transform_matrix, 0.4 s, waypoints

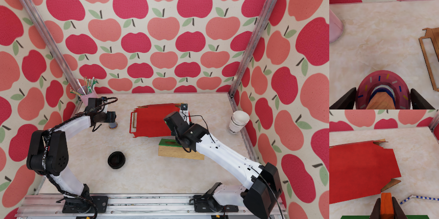R 306 -162 221, 76 -10 -64, -12 -99 1, 14. L 456 271 104, 65 -5 -76, -8 -100 0, 73. Camera -139 -82 861, 65 1 -76, -1 -100 -2
right matrix: 0.636 -0.116 0.763 0.306 -0.065 -0.993 -0.096 -0.162 0.769 0.011 -0.639 0.221; gripper: 0.014
left matrix: 0.757 -0.079 0.648 0.456 -0.060 -0.997 -0.051 0.271 0.650 0.000 -0.760 0.104; gripper: 0.073

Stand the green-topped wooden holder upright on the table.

right matrix: 0.549 -0.113 0.828 0.363 -0.115 -0.992 -0.059 -0.177 0.828 -0.063 -0.557 0.268; gripper: 0.000
left matrix: 0.758 -0.079 0.648 0.456 -0.060 -0.997 -0.052 0.270 0.650 0.001 -0.760 0.104; gripper: 0.069
